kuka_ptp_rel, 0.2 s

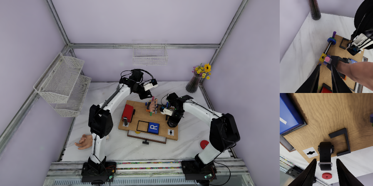R joints 24 95 70 -64 0 -31, 271 -184 88, 0 0 -100, 82 -57 0, 46. L joints -28 117 113 -51 30 37, 412 -18 218, 19 -68 -71, -97 -25 -1, 28. Camera -119 71 883, 63 -2 -77, -2 -100 1

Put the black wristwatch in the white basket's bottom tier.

R: PTP_REL {A1 0.03, A2 0.09, A3 0.03, A4 0.04, A5 0.00, A6 0.01}
R: GRIP(45.3)
L: PTP_REL {A1 -0.11, A2 -0.10, A3 0.43, A4 -0.36, A5 -0.29, A6 -0.17}
L: GRIP(28.5)
